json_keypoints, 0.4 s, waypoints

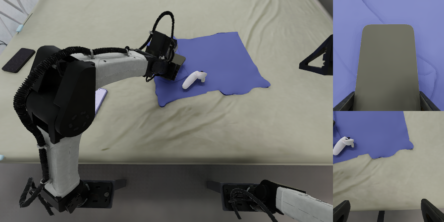R 287 -339 315, 50 -1 -86, -2 -100 0, 93. L 513 1 44, 57 -33 -75, -48 -88 2, 77. Camera 72 7 531, 42 0 -91, 2 -100 0
{"right": {"points": [226.7, -337.9, 418.5, 288.0, -281.9, 315.0, 286.1, -395.2, 314.6]}, "left": {"points": [444.3, 40.5, 134.3, 489.7, -41.9, 45.4, 536.2, 43.2, 43.2]}}

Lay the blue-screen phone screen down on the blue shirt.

{"right": {"points": [223.3, -337.1, 414.6, 277.3, -279.7, 307.7, 277.8, -393.7, 307.5]}, "left": {"points": [444.5, 44.8, 118.0, 495.9, -17.2, 24.2, 524.5, 35.1, 24.2]}}
